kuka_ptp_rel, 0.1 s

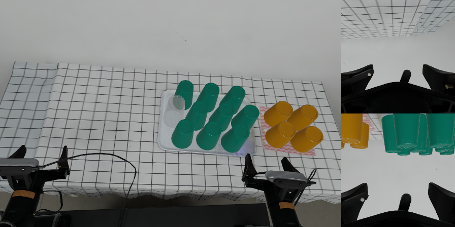R joints 2 11 -14 -5 23 5, 194 -300 220, 95 -2 -30, 2 100 1, 99. L joints 2 11 -14 -4 26 3, 185 311 214, 94 9 -34, -7 99 7, 99. Camera 5 10 838, 45 -5 -89, 4 -100 8

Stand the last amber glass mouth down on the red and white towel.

END
